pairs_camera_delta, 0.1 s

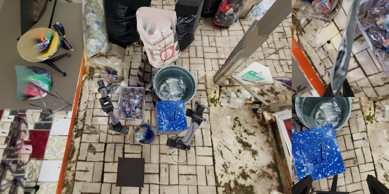R 425 137 1493, 12 -12 99, 97 22 -9, 92. L -445 -67 1872, -6 2 100, 80 60 4, 14. Camera 1748, 0 -36 -93

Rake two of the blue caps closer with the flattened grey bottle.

L: position x=-35 y=+9 z=+33 rotation rx=-2.3 ry=-4.5 rz=+3.3 grip=-14
